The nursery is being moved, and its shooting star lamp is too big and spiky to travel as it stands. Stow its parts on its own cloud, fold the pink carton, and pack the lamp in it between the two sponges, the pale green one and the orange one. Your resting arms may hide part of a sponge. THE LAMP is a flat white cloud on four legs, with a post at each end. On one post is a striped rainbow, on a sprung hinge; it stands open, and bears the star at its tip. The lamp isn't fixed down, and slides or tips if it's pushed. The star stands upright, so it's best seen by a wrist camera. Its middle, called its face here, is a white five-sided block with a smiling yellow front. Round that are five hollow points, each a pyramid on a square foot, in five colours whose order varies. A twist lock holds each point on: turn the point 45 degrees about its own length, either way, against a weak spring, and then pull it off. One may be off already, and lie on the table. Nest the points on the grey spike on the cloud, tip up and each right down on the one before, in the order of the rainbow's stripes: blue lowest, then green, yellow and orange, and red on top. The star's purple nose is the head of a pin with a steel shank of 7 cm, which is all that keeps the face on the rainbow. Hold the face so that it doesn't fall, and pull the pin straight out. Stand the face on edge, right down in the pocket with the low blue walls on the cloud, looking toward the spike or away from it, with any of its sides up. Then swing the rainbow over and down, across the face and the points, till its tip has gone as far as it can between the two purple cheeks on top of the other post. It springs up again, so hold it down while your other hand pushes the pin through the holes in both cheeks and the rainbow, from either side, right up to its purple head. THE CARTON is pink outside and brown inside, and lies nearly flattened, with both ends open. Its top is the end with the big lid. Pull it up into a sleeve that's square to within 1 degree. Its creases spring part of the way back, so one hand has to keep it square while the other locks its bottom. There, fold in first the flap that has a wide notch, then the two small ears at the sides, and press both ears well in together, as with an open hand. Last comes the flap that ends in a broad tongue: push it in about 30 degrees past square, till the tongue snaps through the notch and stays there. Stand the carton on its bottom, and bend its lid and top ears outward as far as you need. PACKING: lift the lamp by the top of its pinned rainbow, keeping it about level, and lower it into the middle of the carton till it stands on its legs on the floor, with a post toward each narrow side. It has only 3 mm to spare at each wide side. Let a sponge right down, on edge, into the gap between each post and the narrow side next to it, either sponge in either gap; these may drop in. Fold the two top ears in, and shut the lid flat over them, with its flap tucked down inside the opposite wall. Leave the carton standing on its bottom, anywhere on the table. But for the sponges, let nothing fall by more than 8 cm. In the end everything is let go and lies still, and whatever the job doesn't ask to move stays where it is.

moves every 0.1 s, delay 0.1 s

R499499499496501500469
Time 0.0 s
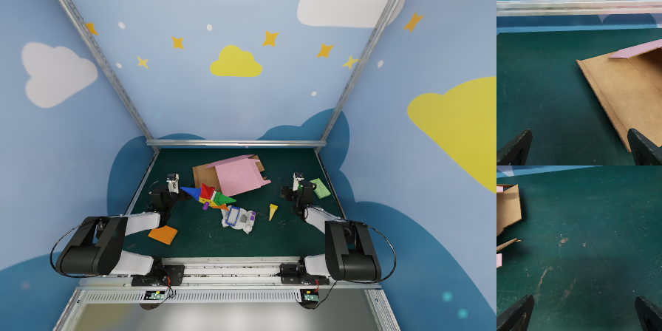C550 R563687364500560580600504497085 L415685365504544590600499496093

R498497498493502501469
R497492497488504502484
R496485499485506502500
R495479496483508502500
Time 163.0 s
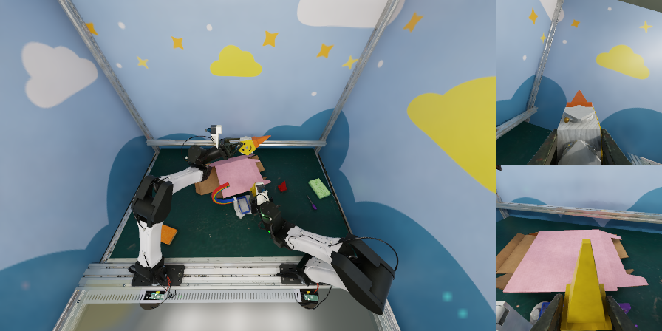C550 R511665347470523593595500531038 L496616378591464520508468406038

R497495500
R497495500
R497495500
R497495500
R497494500
R498494501
R498495501
R499496501
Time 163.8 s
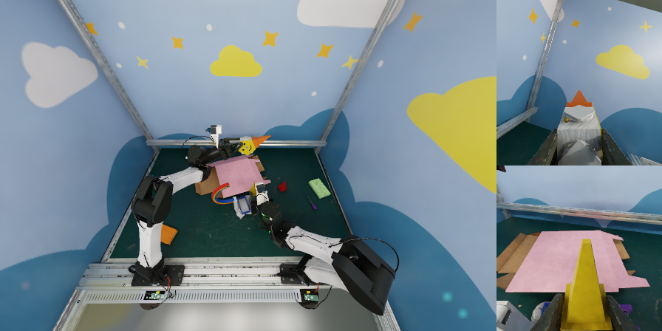C550 R511664347469523592595500532038 L496616378591464520508468406038

R498497501
R498497501
R499496501
R499497501
R499497501
R499497501
R499497501
R499497501
R499497501
R499497501
R499503501
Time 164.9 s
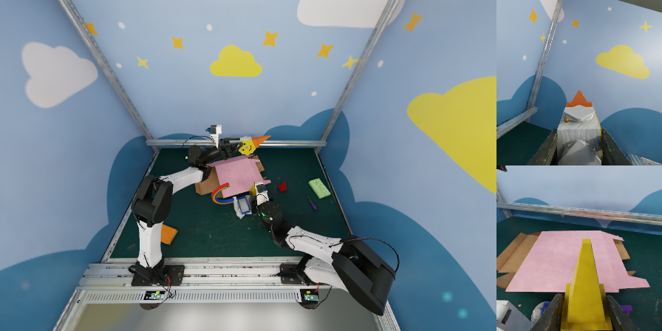C550 R510664347468523592595499533038 L496616378591464520508468406038

R499509501
R500515502
R501523501
R502527500
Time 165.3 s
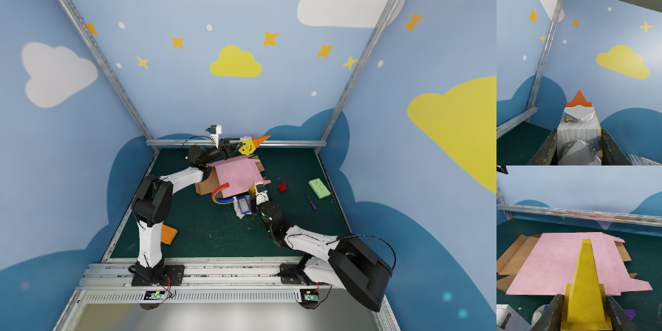C550 R510666348468522592595500533038 L496616378591464520508468406038

R503528498
R502526498
R503526498
R503525498
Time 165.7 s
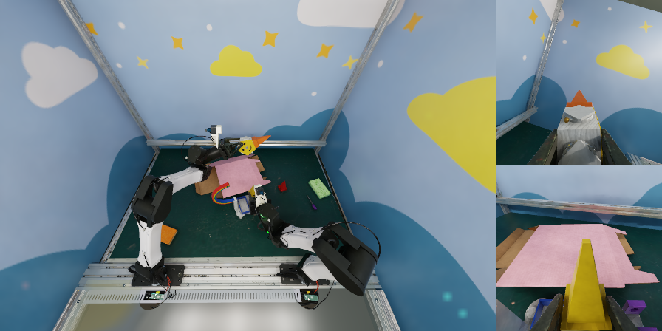C550 R510674348468523592595499533038 L496616378591464520508468406038

R503522497
R503516497
R503513496
R503513496
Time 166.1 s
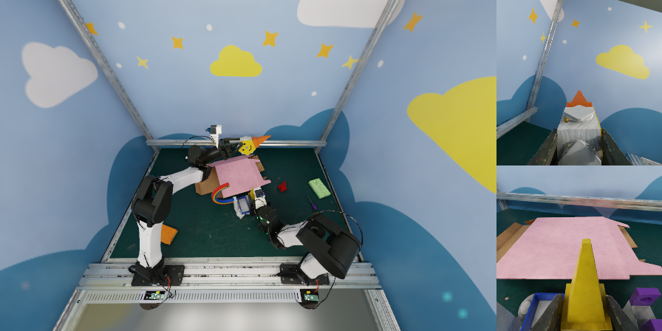C550 R510677348468522592595500533038 L496616378591464520508468406038

R503515496
R503519496
R504521495498501498500
R504521495497501497500
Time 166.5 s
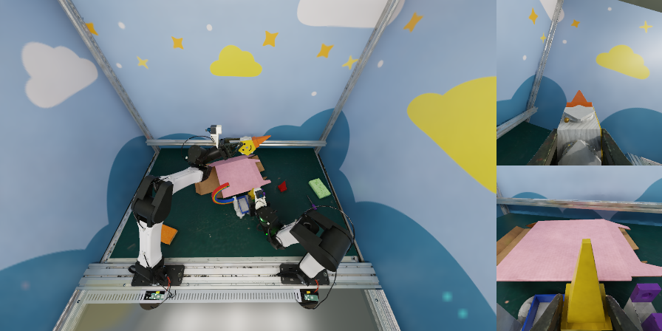C550 R509679349468519593595501533038 L496616378591464520508468406038

R504519495497501497500
R505516495497501497500
R506516495497501497500
R506515494497501497500
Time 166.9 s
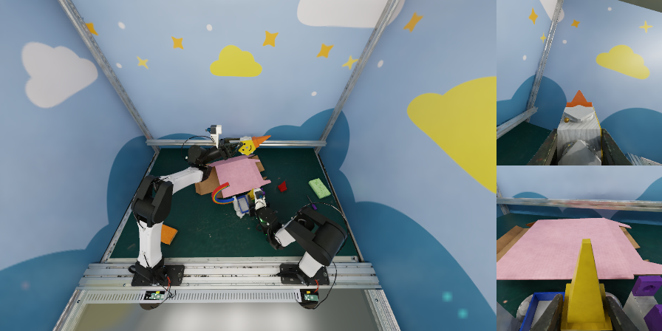C550 R509680349468518593595501533038 L496616378591464520508468406038

R505515494497501496500
R505515494496501496500
R506516494496501496500
R506516495496501496500
R506516494496501496500
R505516494496501496500
R505516494496501496500
R505516494496501496500
R506516494496501496500
R506516494496501496500
R506515495497501497500
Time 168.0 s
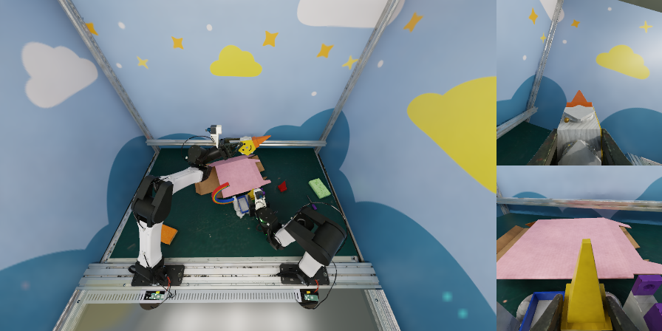C550 R509680349468519593595501533038 L496616378591464520508468406038

R506514496497501497500
R505513496497501497500
R504509496498501498500
R504508496
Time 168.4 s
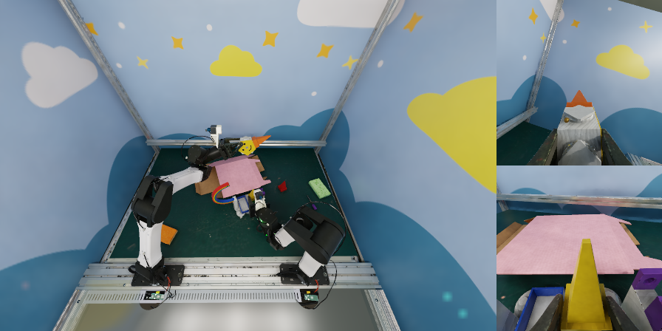C550 R509681349468520593595500533038 L496616378591464520508468406038

R505508496
R505508496
R504508496
R504508496
R505508496
R505508497
R505508497498501498500
R504508496
R505511496498501497500
R506514496497501497500
R506513496497501497500
R505512496497501497500
R505510496498501498500
R505510496498501498500
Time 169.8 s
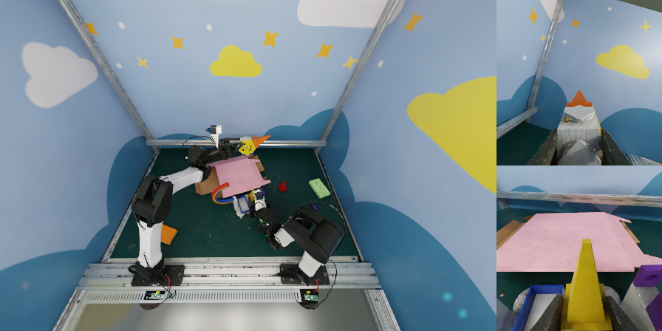C550 R509682348468521592595500533038 L496616378591464520508468406038

R505510496498501498500
R504509496498501498500
R504509496498501498514
R504507497498501498508
R504506498
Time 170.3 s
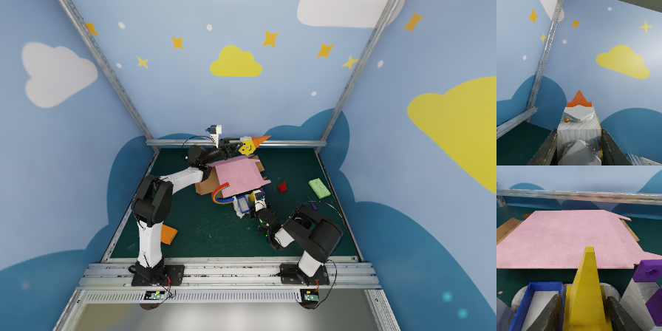C550 R510683348468522592595499532048 L496616378591464520508468406038

R504506498
R503506497
R503506497
R503506497
R504506498
R504506498
R505499494500501500500
R505492490502500502500
R506479485504499504500
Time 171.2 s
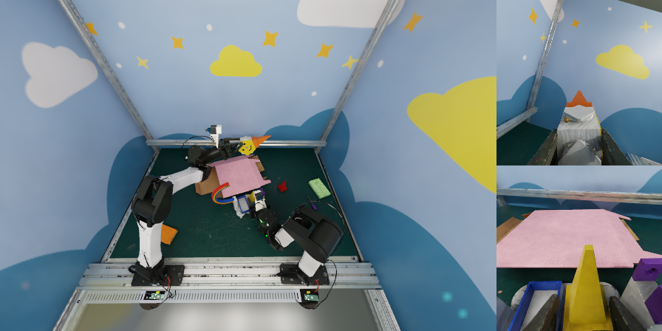C550 R511683347469522592595499532046 L496616378591464520508468406038

R506466483508498508500
R504459485510498510500
R503462489509499509500
R502466495504500508519
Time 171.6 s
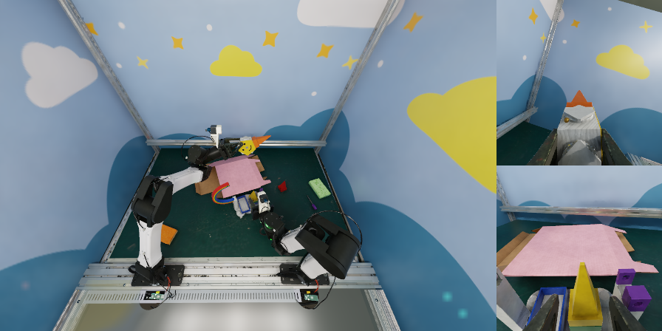C550 R512672343465511593594504534046 L496616378591464520508468406038

R503467499501500508519
R504473503495500507510
R501478507490500507500
R501481509486500507500
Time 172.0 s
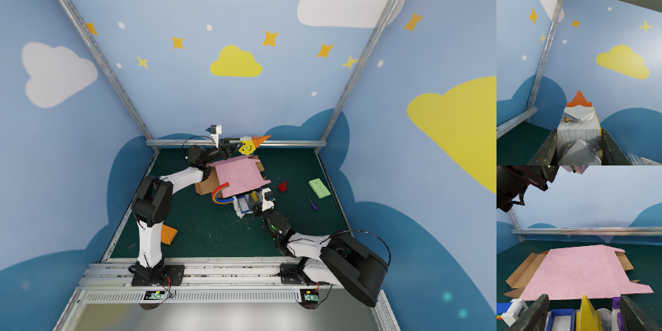C550 R514657344466503594593514533064 L496616378591464520508467406038

R501483509483499507500
R502483509480498508500
R502482509479498509500
R502478509477497510500
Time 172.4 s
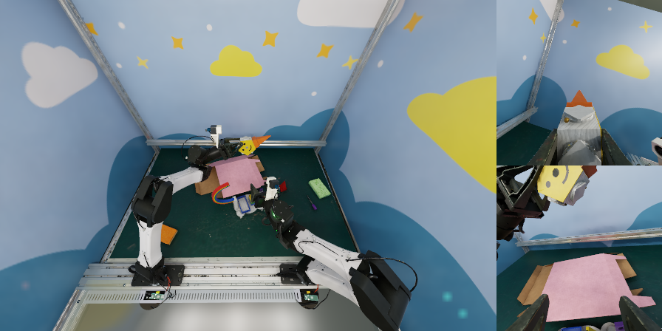C550 R515646348466508594591526531064 L496616378591464520508467406038

R502475509476497512500
R503472509474497514500
R504470508473497516500
R504473508471497517500
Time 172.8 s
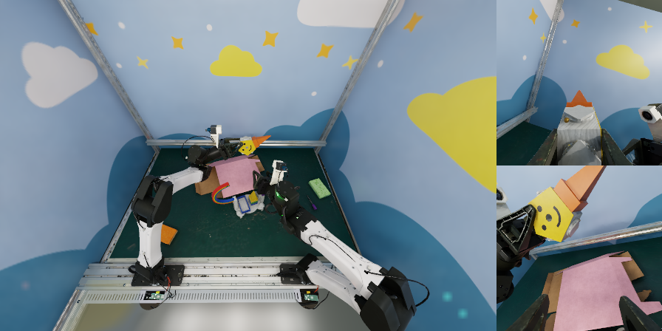C550 R517630354464518591586544525064 L496616378591464520508467406038

R503479508470497517500
R501487508469496517500
R501490506469496518500
R501490506470496519500
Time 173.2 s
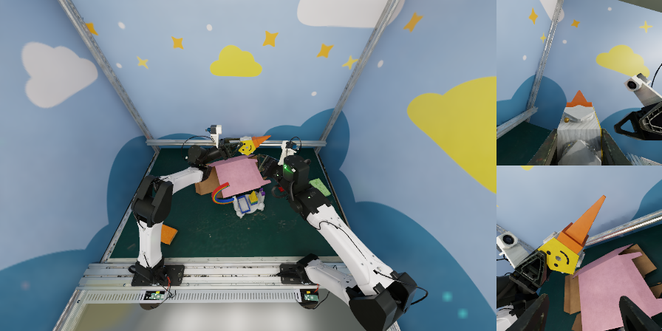C550 R520618360459531586576563513064 L496616378591464520508467406038

R501489505471497520500
R501491505472497520500
R501492504472497520500
R499497502474497518500
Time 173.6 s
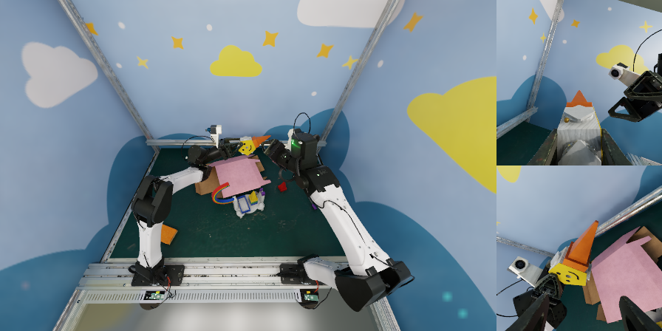C550 R522611367453542578561579495064 L496616378591464520508467406038

R498500500477497516500
R497503498480497514500
R497501499481497513500
R496500503483498512500
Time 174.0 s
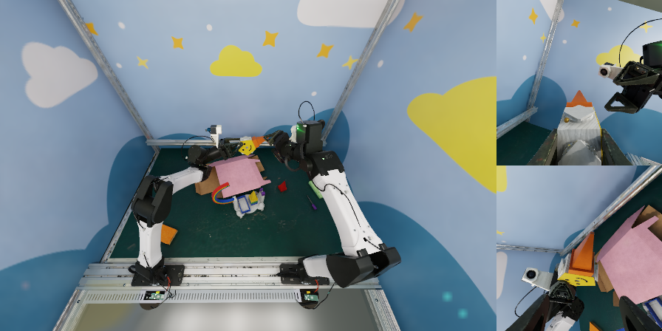C550 R523610369447547571552584483064 L496616378591464520508467406038

R494500506484498512500
R494504502487498509500
R493507500491498506500
R492507498494498504500
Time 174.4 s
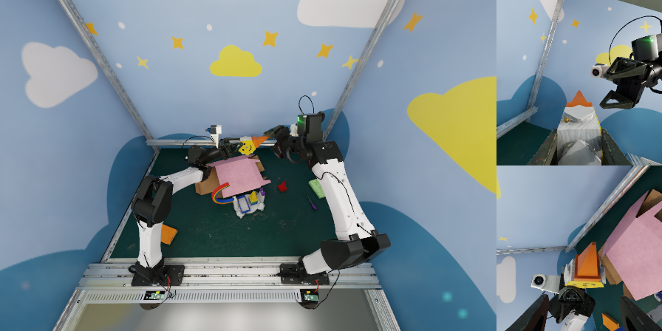C550 R522610372443549566545586475064 L496616378591464520508467406038

R491505500496498503500
R490506502496498502500
R490507504497499502500
R489506505498498502500
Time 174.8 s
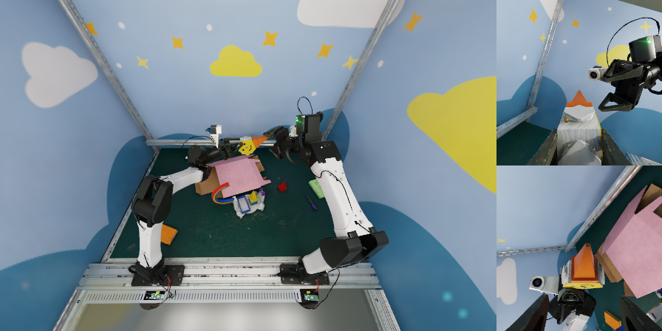C550 R521612373442550564544585472064 L496616378591464520508467406038

R490502504
R493501503
R494501502
R495500501
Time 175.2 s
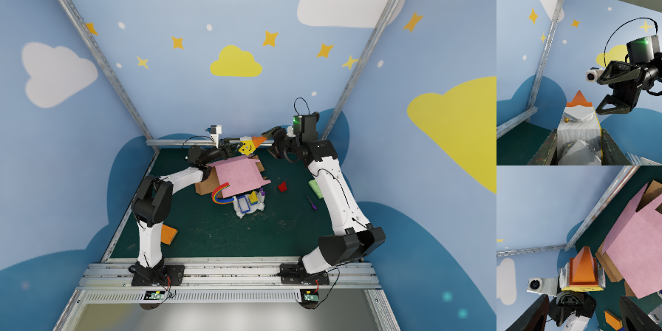C550 R520612374442550564543586472064 L496616378591464520508467406038

R495500500
R495500500
R495500500
R495500500
R495500500
R495501500
R495501500
R496500500
R497500500
R497500500
R497500500
R497500500
R497500500
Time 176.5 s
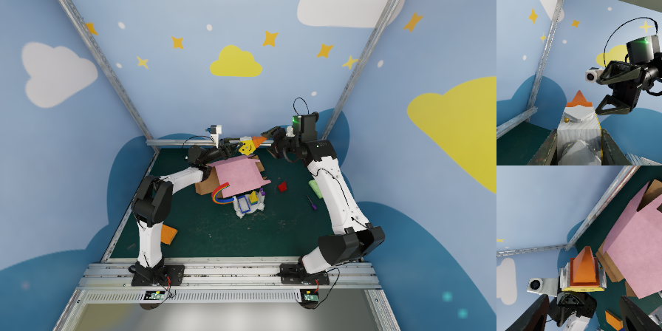C550 R519613374442550564543586472064 L496616378591464520508467406038

R498499499
R498498499
R499497499
R499497499
R499498499
R499498499
R499498499
R499498499
R499498499
R494502505
R489506510501500501500
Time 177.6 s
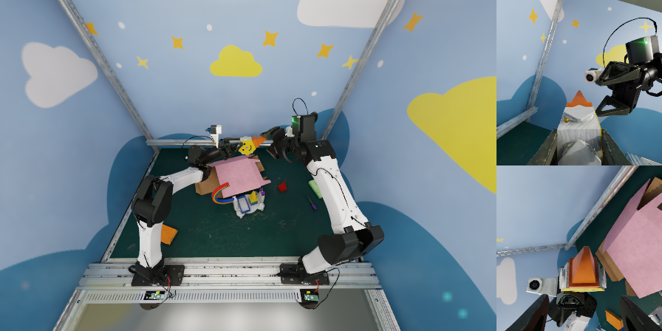C550 R518613375441550563543586472064 L496616378591464520508467406038

R486509514501500502500
R488511515
R492512515
R496511511
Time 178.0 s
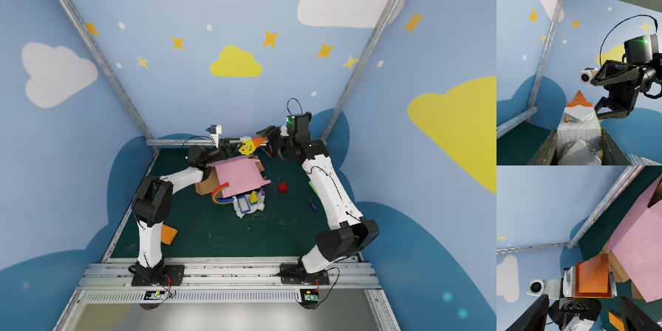C550 R513614378438547563541588475064 L496616378591464520508467406038

R497512509499503500500
R498511508
R498511508
R498513509
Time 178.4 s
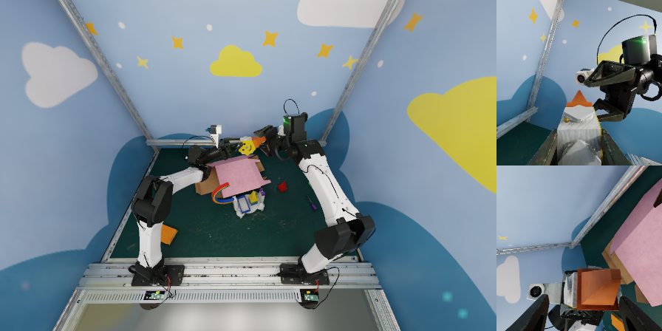C550 R511615379438546563540588475064 L496616378591464520508467406038

R497515510499502499500
R498514509
R500512507
R502511504499503499500
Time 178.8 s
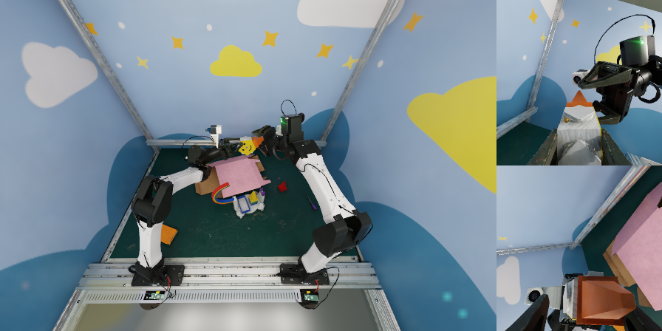C550 R510616381438546563540589475064 L496616378591464520508467406038

R503510503499503499500
R503510502499503499500
R503506502
R503505501
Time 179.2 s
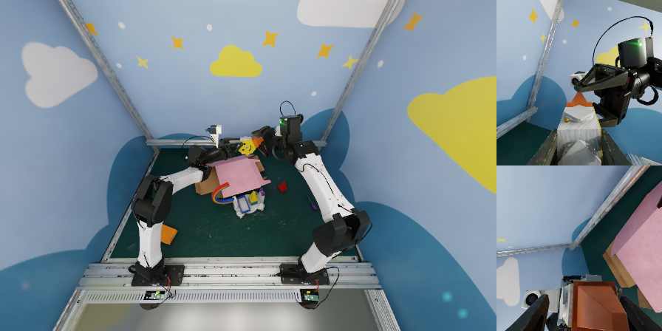C550 R510617382438546564539589475064 L496616378591464520508467406038

R503505501
R503505501
R503506500
R503506500
R503506500
R504506500
R504506500
R503504500
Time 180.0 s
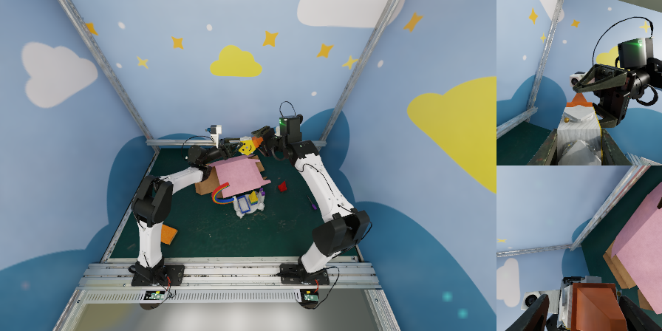C550 R510618382438546564539588474064 L496616378591464520508467406038

R503502500
R503502500
R503502499
R503502499
R502502499
R502501499
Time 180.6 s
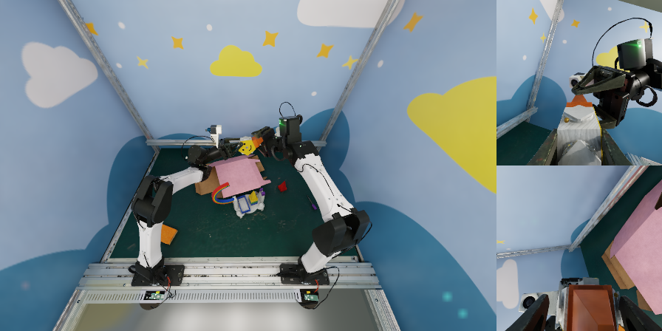C550 R510619382439546564539588474064 L496616378591464520508467406038

R502501499
R502501499
R502500499
R502499499
R501498499
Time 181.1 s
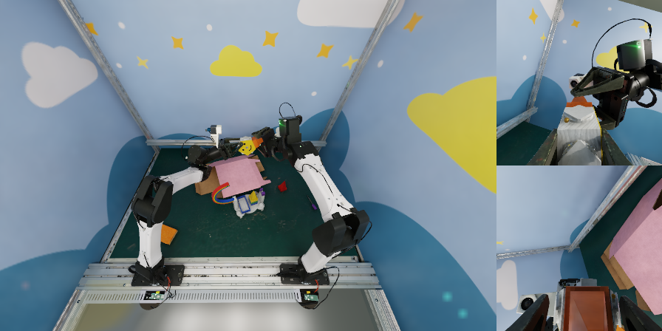C550 R510619382439547564540588473064 L496616378591464520508467406038

R501498499
R501498499
R501498498
R501498498
R501498499
R501497499
R501497498
R501497498500500500494
R501497498500500500494
R501497498500500500488
R501497498500500500488
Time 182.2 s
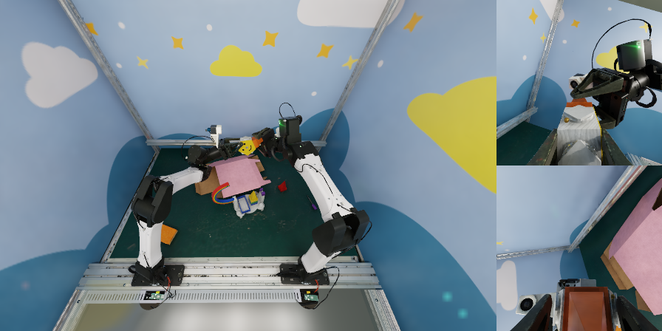C550 R510619382440547564540588473055 L496616378591464520508467406038

R501497498500500500488
R501497499500500500488
R501498499500500500488
R501497499500500500488
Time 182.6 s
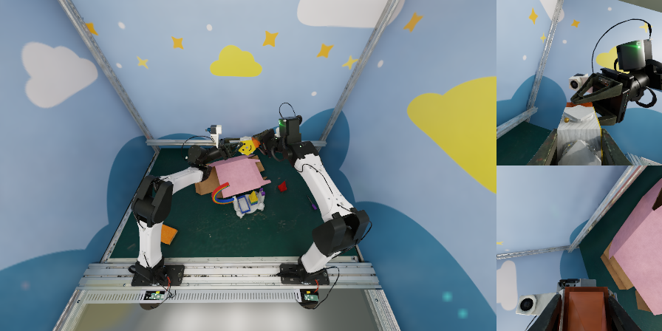C550 R510619382440547564540588473038 L496616378591464520508467406038

R501497499500500500488
R501497499500500500494
R501497499500500500494
R501497499504498500494
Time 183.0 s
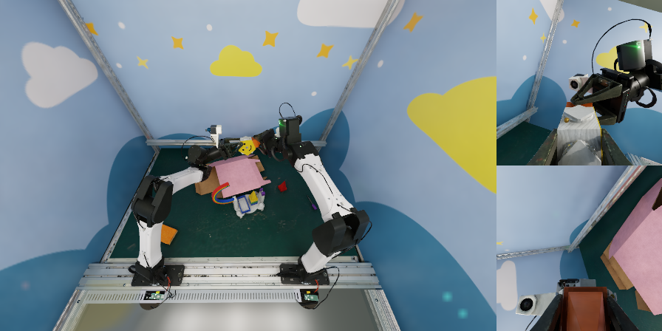C550 R510619382440547564540588473038 L496616378591464520508467406038

R501497499508497501504
R500497499515494502500
R499496498520492503500
R498495500523490504500
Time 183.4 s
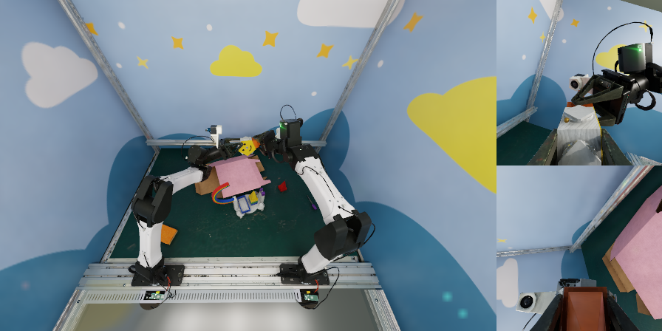C550 R511620382437540567538590482038 L496617378592465519507468406038

R497494500525490504500
R497494501526489504500 L499499502
R497493500526489503500 L499498501
R497493500526489503500 L499498501
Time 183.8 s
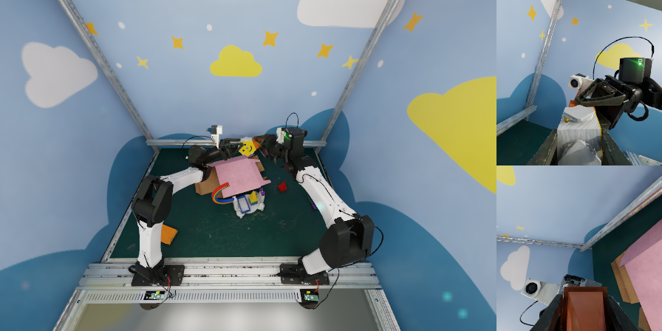C550 R510620383429520568534594507038 L496617378592465519507467406038

R497493500527490503500 L499497501
R497493499527490504500 L499498500
R497493499528490504500 L499498500
R497493499528490504500 L499498500
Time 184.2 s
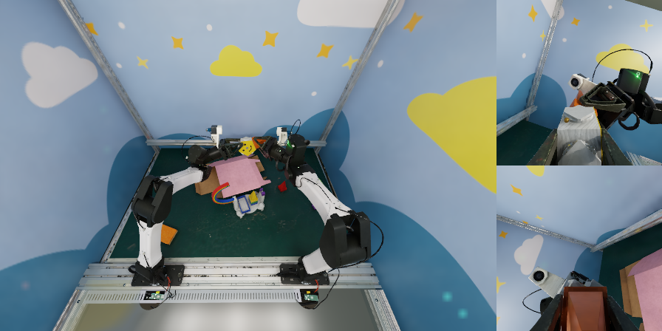C550 R510619383423502564528591530038 L496617378591465520508467406038

R497494499529490504500
R498495498522492503500
R498497497515495501500
R498498497508497500500 L501500498
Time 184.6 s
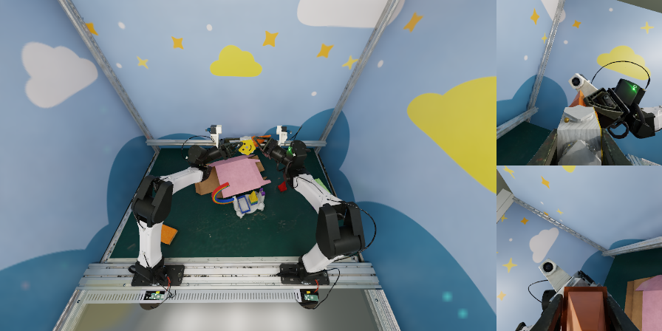C550 R510617383420489558523585547038 L496616379591463521508468406038

R499500497505498500500 L501501498
R505499499504498500500 L501502499
R510498501503498500500 L501503500
R513497502503498500500 L502504500
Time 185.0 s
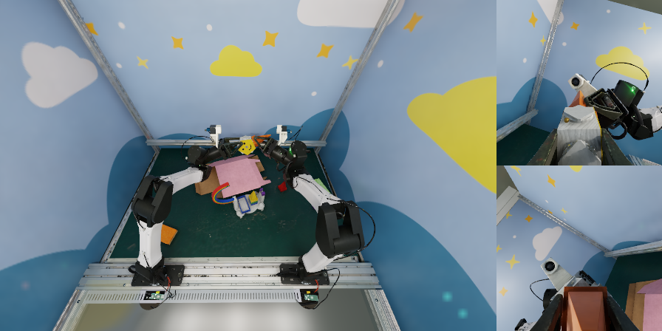C550 R510617383419488557523584549038 L496615378591463520508469405038

R510498502 L501503501
R508498502 L501503501
R507498502 L501503501
R509497503 L501503500
